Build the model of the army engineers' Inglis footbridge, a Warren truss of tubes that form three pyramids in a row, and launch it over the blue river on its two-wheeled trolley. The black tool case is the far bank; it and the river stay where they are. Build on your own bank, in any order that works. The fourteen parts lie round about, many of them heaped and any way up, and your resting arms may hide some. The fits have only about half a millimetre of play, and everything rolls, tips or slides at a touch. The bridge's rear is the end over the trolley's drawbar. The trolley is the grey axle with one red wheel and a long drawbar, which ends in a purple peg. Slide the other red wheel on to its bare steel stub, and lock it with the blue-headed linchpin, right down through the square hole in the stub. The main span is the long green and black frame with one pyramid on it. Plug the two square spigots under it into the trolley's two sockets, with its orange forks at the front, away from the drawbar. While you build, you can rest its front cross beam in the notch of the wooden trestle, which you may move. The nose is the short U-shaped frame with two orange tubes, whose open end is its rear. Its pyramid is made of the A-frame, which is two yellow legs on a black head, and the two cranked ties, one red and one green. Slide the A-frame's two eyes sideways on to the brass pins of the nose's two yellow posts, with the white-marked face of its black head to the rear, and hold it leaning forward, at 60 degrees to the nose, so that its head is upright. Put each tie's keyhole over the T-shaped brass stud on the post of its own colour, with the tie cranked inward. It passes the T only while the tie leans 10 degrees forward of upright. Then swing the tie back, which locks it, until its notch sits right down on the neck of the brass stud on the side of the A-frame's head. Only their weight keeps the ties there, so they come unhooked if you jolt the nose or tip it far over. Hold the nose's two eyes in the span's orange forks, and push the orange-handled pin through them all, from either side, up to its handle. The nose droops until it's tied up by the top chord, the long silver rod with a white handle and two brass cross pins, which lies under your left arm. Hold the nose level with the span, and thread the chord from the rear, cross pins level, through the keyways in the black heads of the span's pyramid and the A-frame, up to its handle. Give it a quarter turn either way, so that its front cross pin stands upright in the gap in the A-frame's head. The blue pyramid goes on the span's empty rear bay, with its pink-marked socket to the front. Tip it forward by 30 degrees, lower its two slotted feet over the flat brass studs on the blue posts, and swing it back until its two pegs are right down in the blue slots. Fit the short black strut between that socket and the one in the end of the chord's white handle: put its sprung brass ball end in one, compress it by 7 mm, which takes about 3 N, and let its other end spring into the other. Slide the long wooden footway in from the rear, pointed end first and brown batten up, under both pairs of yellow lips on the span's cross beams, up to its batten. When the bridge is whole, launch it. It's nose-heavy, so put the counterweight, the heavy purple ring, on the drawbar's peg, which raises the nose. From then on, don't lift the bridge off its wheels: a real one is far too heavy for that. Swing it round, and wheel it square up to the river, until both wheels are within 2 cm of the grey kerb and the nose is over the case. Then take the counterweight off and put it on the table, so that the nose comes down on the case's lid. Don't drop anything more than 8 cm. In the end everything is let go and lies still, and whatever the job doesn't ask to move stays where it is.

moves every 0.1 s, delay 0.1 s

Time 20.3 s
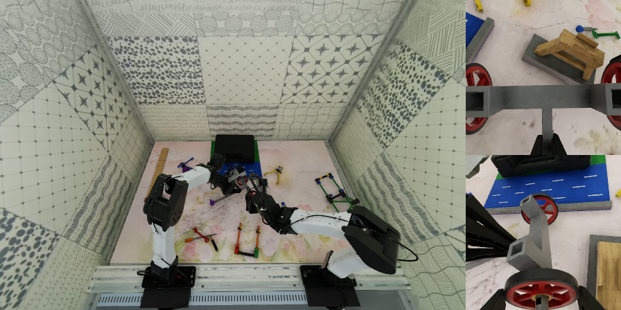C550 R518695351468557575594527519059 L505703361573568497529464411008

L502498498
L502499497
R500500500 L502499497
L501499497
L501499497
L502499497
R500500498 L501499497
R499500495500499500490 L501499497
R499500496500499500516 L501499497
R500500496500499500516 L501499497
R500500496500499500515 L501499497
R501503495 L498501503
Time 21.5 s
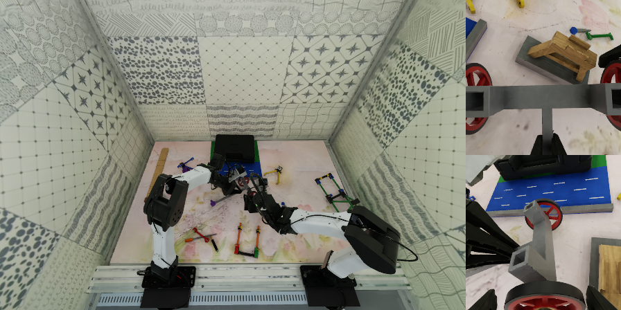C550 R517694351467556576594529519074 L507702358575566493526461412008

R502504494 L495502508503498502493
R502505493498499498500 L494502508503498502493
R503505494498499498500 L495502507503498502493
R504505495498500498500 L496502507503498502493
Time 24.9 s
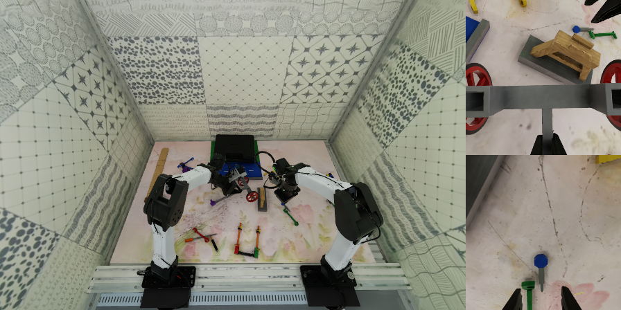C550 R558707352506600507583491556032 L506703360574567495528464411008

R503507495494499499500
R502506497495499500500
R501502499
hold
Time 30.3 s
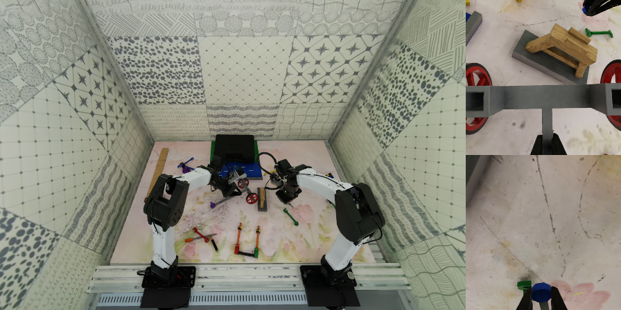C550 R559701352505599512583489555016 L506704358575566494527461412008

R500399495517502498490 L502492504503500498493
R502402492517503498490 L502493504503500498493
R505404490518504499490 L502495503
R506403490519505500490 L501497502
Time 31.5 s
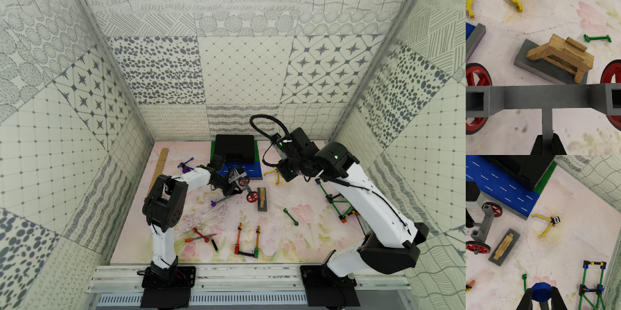C550 R537636350492577564581468549016 L507702359576565495526463411008

R413479510523496521490
R428501512522500523490
R445523512521504524490
R470543510520508524490
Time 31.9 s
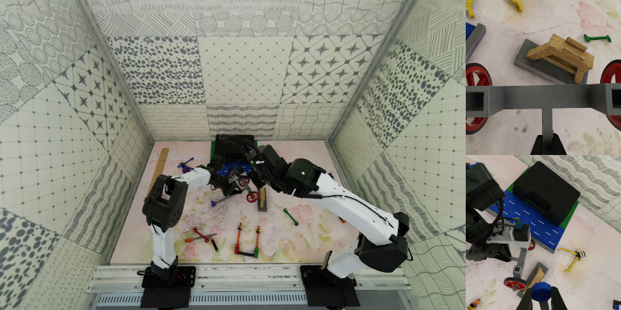C550 R515647351480566572581469550016 L507702359576565495526463411008

R481537510522510529490
R486524510523510532490
R485515511523509534490
R484497510520507530490
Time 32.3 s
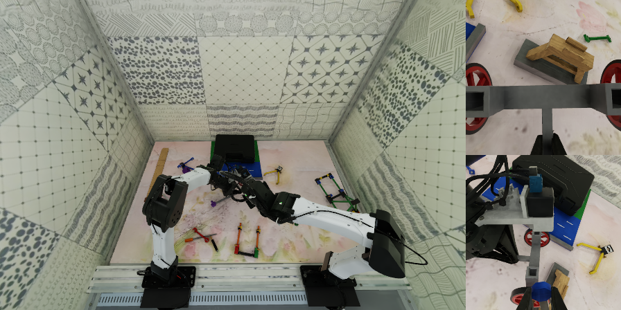C550 R515676350480557580587472541016 L507702359576565495526463411008

R485485508517505526490
R485475507514504522490
R489479504510503517490
R492481502507502512490
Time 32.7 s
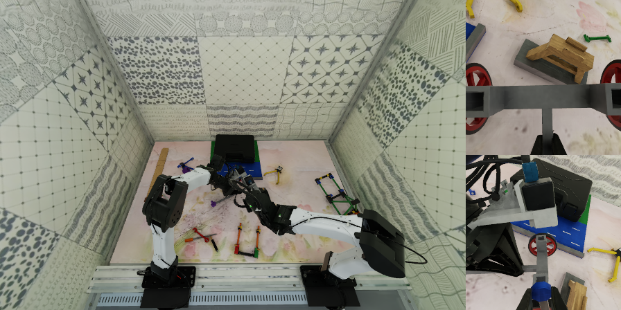C550 R514679351476546586592482536016 L507702359576565495526463411008

R492482502506501509490
R492482501505501508490
R493483501505501507490
R494484500504501506490
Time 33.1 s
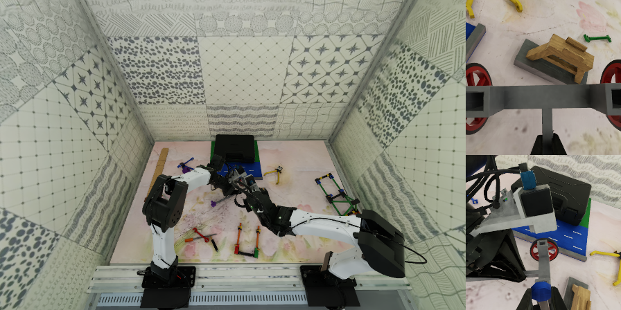C550 R514678352475543587592484535016 L507702359576565495526463411008

R494485500504501505490
R495487500503500504490
R496489501502500504490
R497490501502500503490
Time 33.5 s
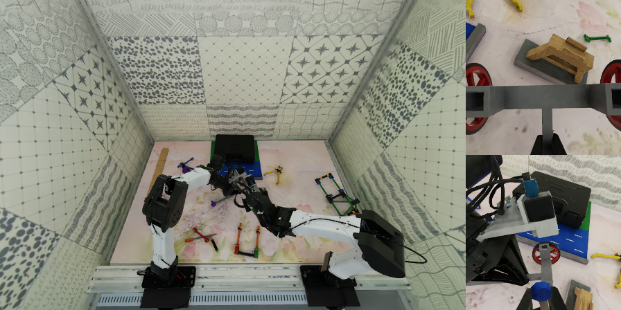C550 R513677351474541587593486534016 L507702359576565495526463411008

R498492501
R498493501
R499494501
R499495501
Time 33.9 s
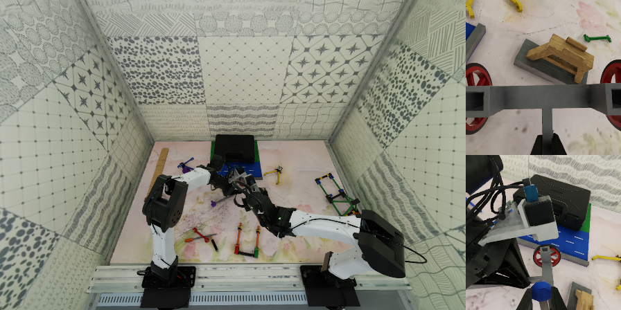C550 R512676352473540588593487534016 L507702359576565495526463411008

R499495501
R499495500
R500497500
hold
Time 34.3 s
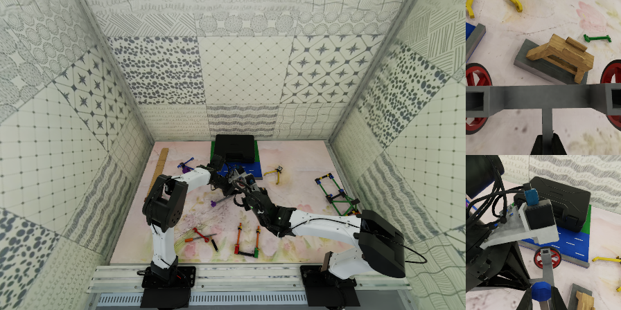C550 R512675352473539588593487534016 L507702359576565495526463411008

hold
hold
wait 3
R500502499502499496490
R500503498504498493490
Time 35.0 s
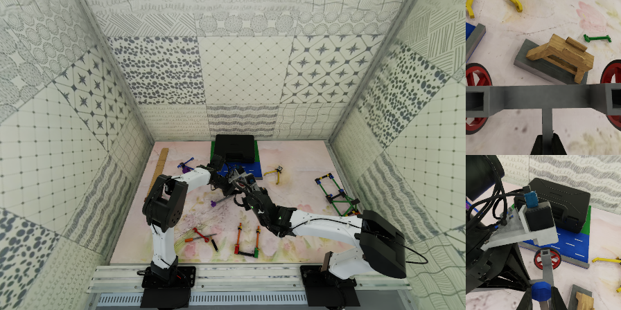C550 R512674352473539588593487534016 L507702359576565495526463411008

R500505497506497491490
R502508496506497489490
R504514496504499491490
R506516497502500493490
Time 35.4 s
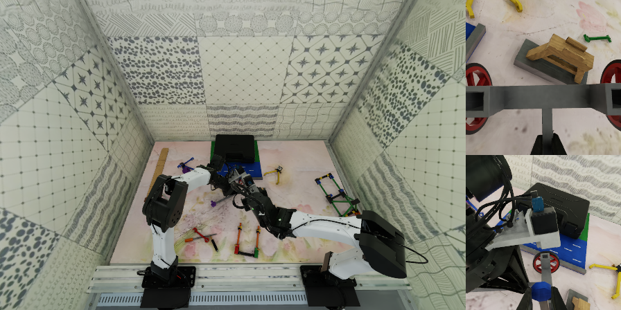C550 R512674351472535589591479536016 L507702359576565495526463411008

R506517497501500495490
R505518498500500496490
R504516498500500496490
R503513498500501497490
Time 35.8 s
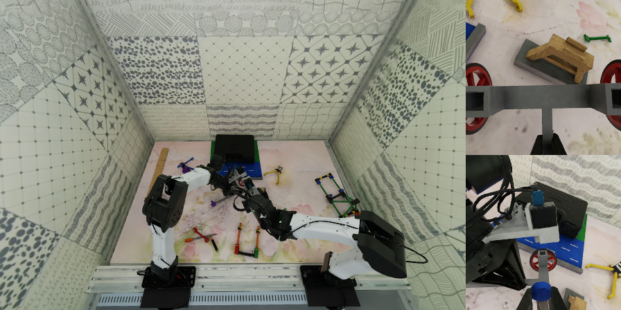C550 R512675351473534590590477536016 L507702359576565495526463411008

R503513499499501497490
R503514498499501496490
R503515498499500496490
R503514498499500496490
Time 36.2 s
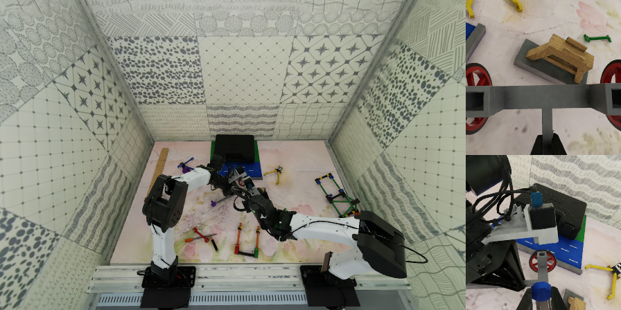C550 R513675351473534590591477536016 L507702359576565495526463411008

R501511499499500497490
R500505500
hold
hold
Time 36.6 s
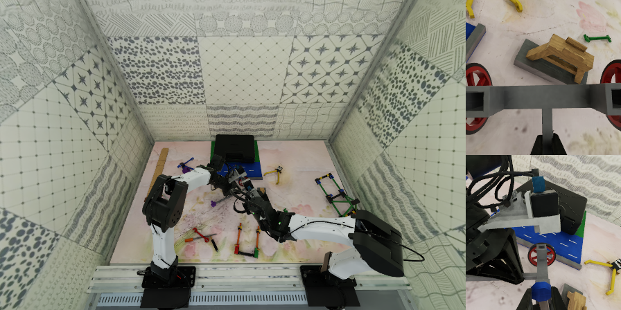C550 R513678350474535590590475536016 L507702359576565495526463411008

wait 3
R502502501
R504504502500499501490
R505506503
R504505503500499502490
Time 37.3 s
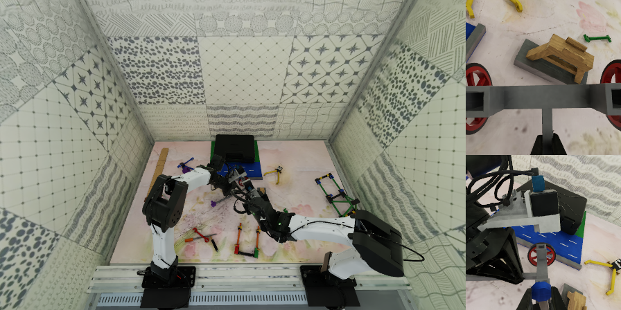C550 R514679350474535590590474536016 L507702359576565495526463411008

R501500503
R500499503
R500499503
R500500502
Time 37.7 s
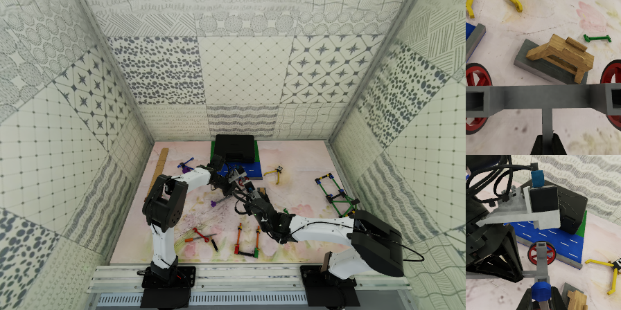C550 R514679350473534590590476536016 L507702359576565495526463411008

R501501502
hold
hold
hold
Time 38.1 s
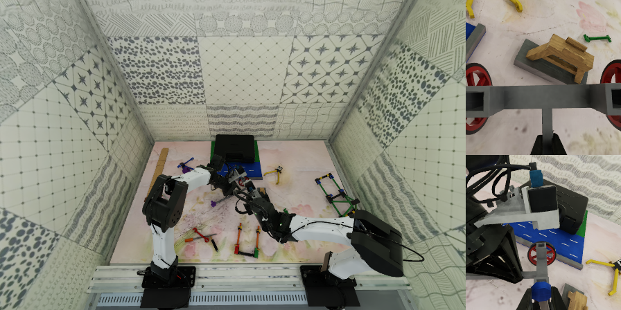C550 R514680351472535590590476537016 L507702359576565495526463411008

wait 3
R501500500
R501502500499500500490
R501503500
R501504499
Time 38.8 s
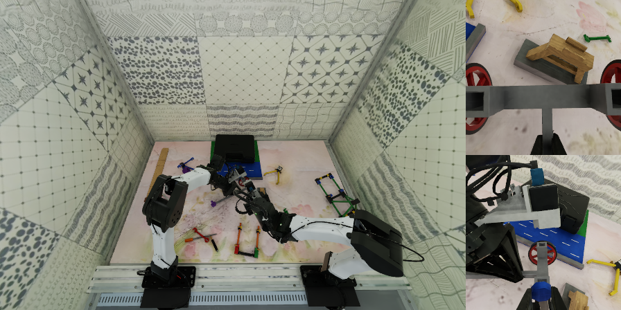C550 R514680351472535589590476537016 L507702359576565495526463411008

R502506498
R503508498
R502508497
R500508496
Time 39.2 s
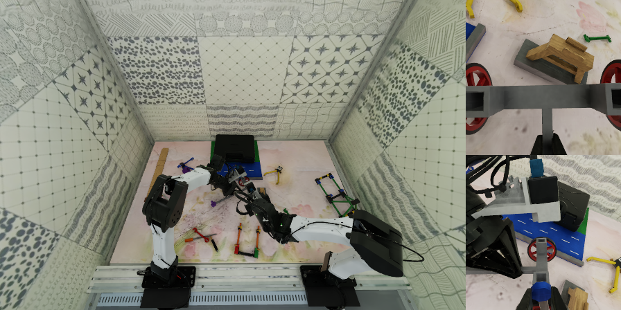C550 R515682350472536589589476538016 L507702359576565495526463411008

R499507496
R500509496
R502511497
R501511497
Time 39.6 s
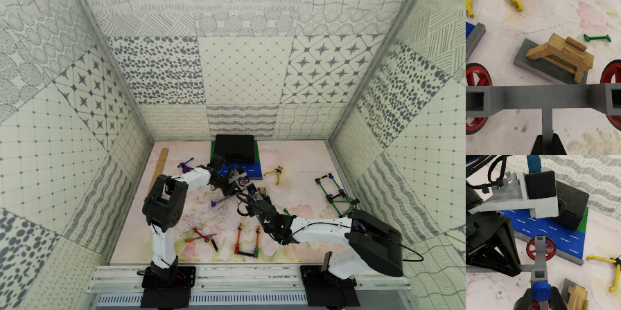C550 R516684350472535590590476537016 L507702359576565495526462411008

R500508498
R498504499
R498503499
R498503499
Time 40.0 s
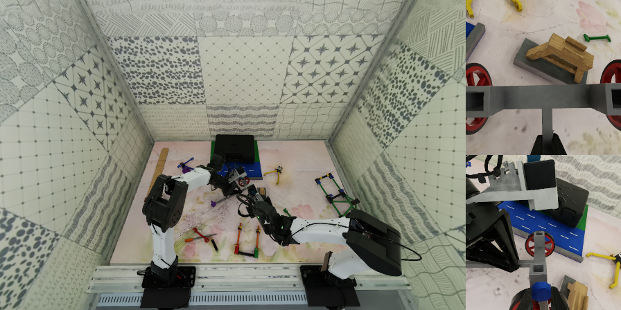C550 R517685349473535590590476537016 L507702359576565495526462411008

R498503498
R498503498
R498502498
R498502498
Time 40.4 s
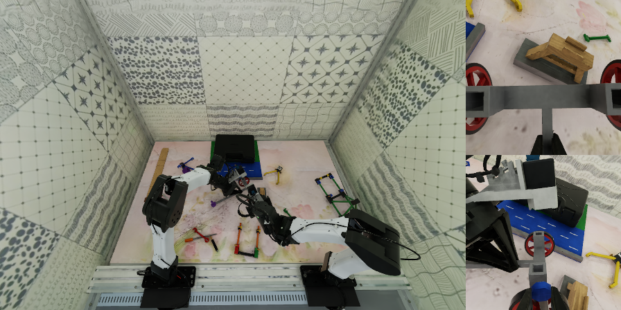C550 R517685350473535590590476536016 L507702359576565495526462411008

R498501498
R498501498
R498501498
R498501498
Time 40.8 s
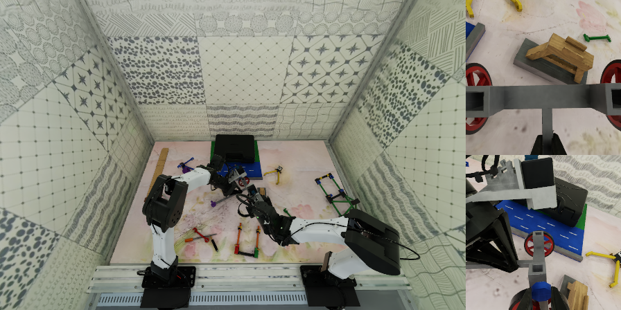C550 R517685350474535590590476536016 L507702359576565495526462411008

R498501498
R498501499
R499501499
R499501499
R499501499
R499501499
R499501499
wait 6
R499501499499499499514
R499501499499499499510
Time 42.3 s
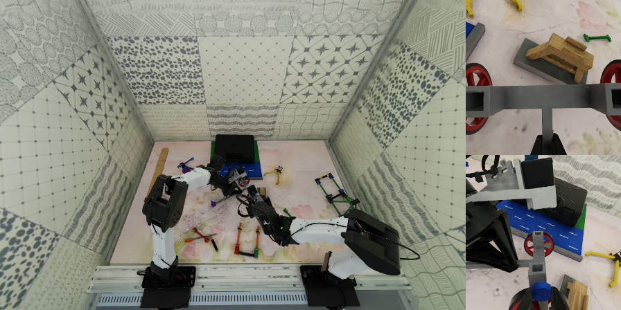C550 R517685349474535590590476536016 L507702359576565495526463411008

R499500499499499499508
R505497505
R507494507502504500500
R507493507503504501500
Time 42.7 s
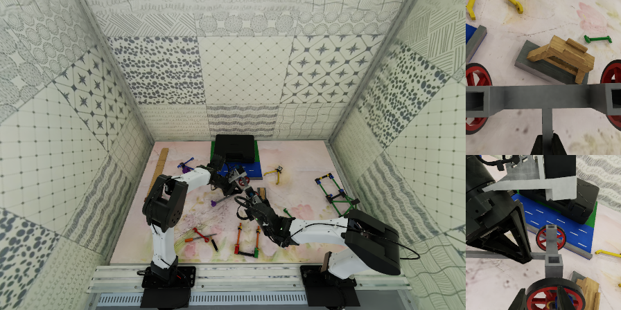C550 R514687347469538587588477541026 L507702359576564496526463411008

R506493506503504501500
R505494505502504501500
R504494504502503501500
R502494503
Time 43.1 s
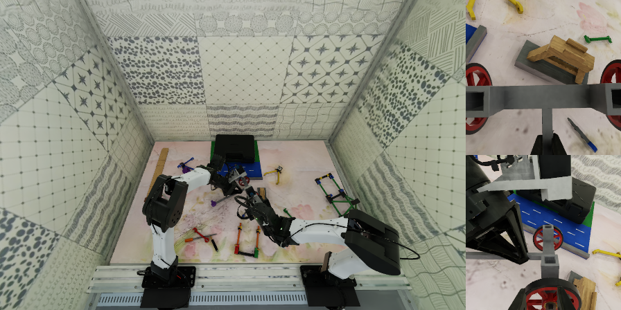C550 R516687348471538588589476539026 L507702359576564496526463411008

R500495502
R499495501
R499496501
R498496501
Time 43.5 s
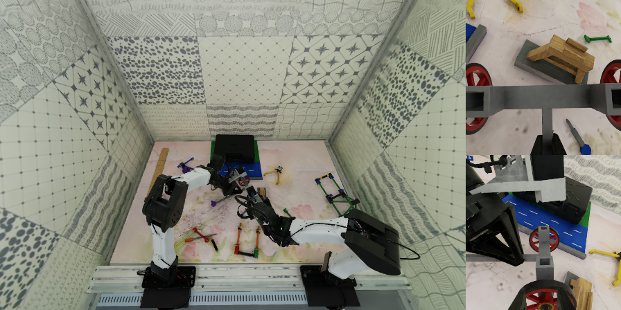C550 R516687348472537589589476538026 L507702359576565496526463411008

R498497501
R499497500
R499498500
hold
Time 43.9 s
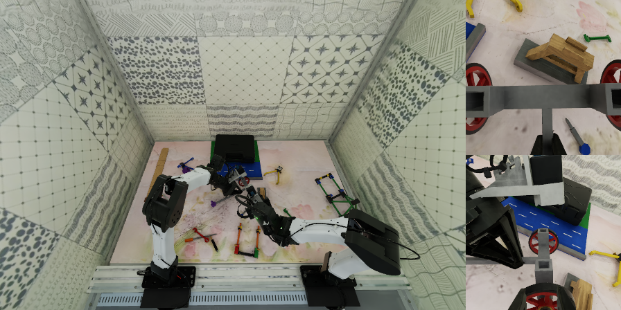C550 R516686349472536589590476538026 L507702359576565495526463411008

hold
hold
R501495494501500500500 L496498518499495505493
R503490488501500501500 L492497536498489509493
R502482480500493494500 L478493548497480515493
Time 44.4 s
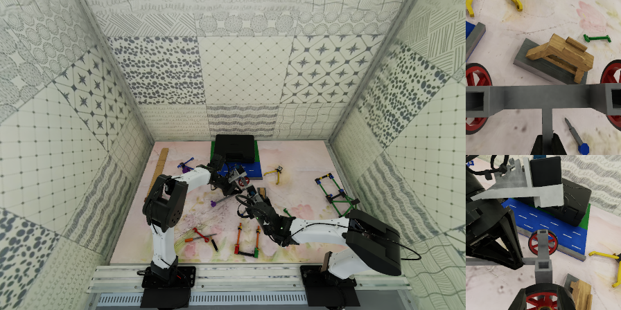C550 R516683348472534590590477537026 L507701362575566496529462412008

R499479474497486486500 L462494550496471520493
R496490480493479474500 L440502530493464524493
R492501488489475465500 L427507513493460526493
R487521490487471458500 L420506499495458526493
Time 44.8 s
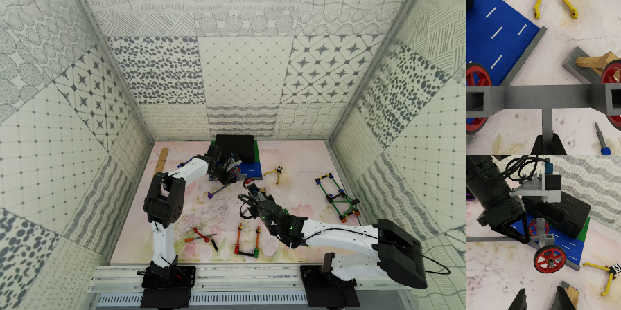C550 R514670344463537585582469549026 L495701373560579512559466427008

R486537488485468454500 L418502495498457526493
R487550484484466452500 L425503497501460523493
R490556483484464452500 L430508497502464520493
R496555483484464454500 L452514497503474515493
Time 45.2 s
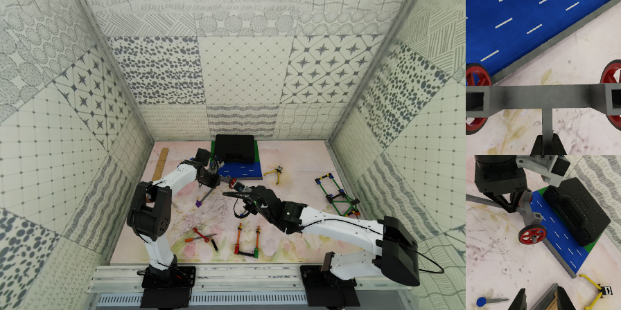C550 R508674345460559570549449571026 L474702369535590525587479456008

R499551484484464456500 L473516499504483512493
R501548484485464457500 L488507506506490508493
R504547483485464458500 L493499510507494505493
R507548482484465457500 L495495511507496504493
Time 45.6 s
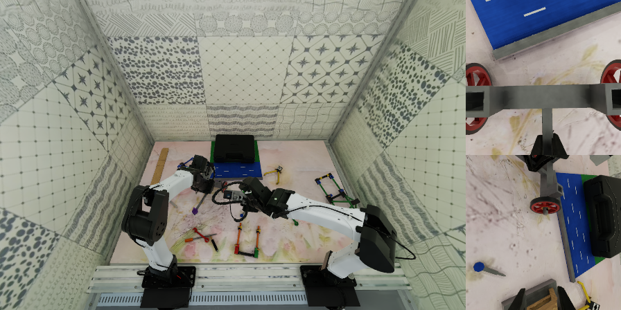C550 R506682345467579552505446584026 L468707366525593527593485467008

R510548482484465457500 L495495509506497504493
R511549481483465457504 L495496507506498504493
R514549479483465457500 L496496507505498504493
R516549478483465457500 L496496505505498503493
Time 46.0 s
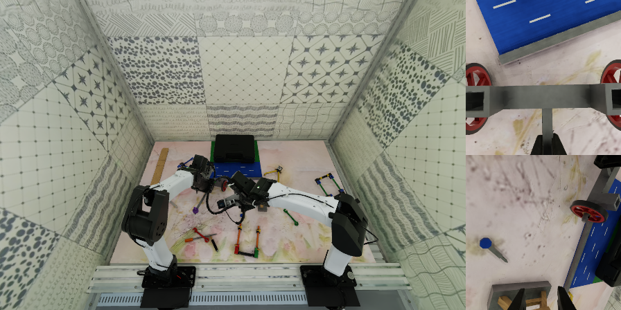C550 R503691345484591537462460583028 L467707368523593530594487468008

R519548479483466457500 L497495504504499502493
R521545480485471462500 L498496502
R521542480486475466500 L500498502
R523536482489484475500
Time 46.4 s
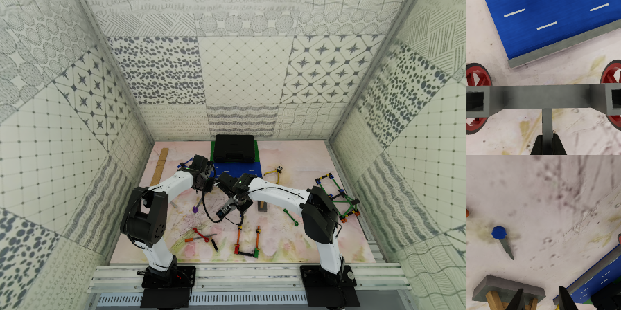C550 R503702345503596527432482571029 L466706369521592534595490469008

R522530486491490482500 L501502499
R520523486492494487500 L501502499
R518520486493496488500
R518520486493497489500
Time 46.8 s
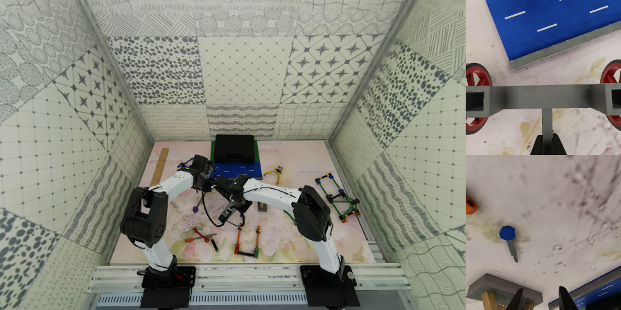C550 R504704345507596526426487567029 L466706369521592534595490469008

R518520486493498489500
R518521485492498489500
R518520485492499489500
R517519486493499490500
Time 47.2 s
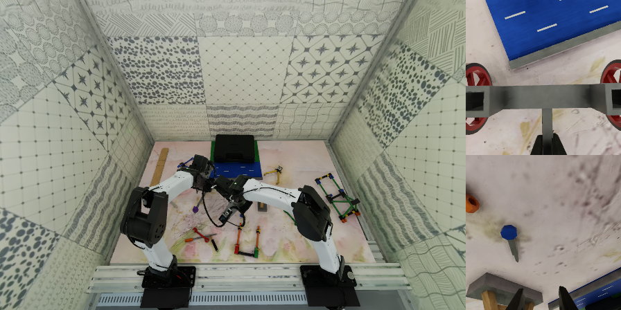C550 R505706344510596525426491566029 L466706369521592534595490469008

R513513489494499493500
R507505492497499496500
R501500496
R499499498
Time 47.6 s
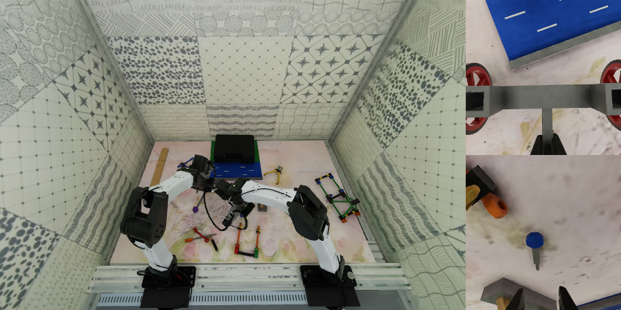C550 R509709342517596520425499566029 L466706369521592534595490469008

R498499499
R498499499
R498499500
R498499500
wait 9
R501507501
R502514501
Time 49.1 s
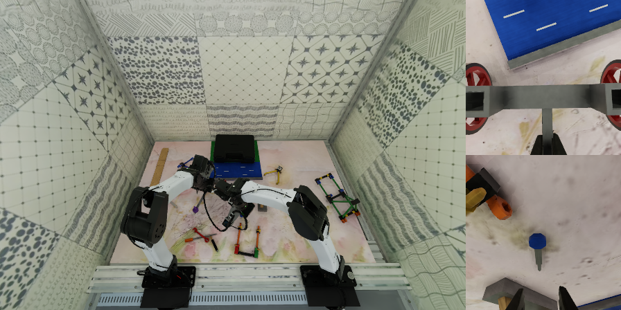C550 R509709341517596521425499566029 L466706369521592534594490469008

R504515500
R504516501500499501500
R503514503
R502513504
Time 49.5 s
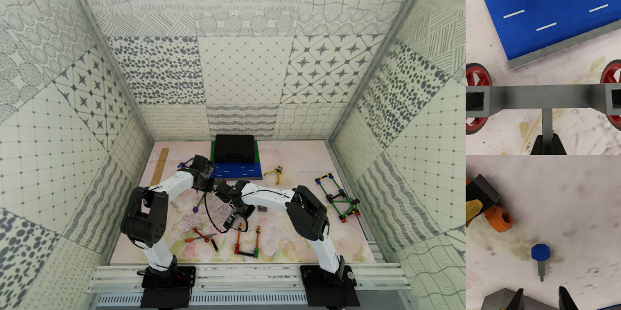C550 R510714341516596521424499565029 L466706369521592534594490469008

R502509504
R502510504
R504511503
R505513503
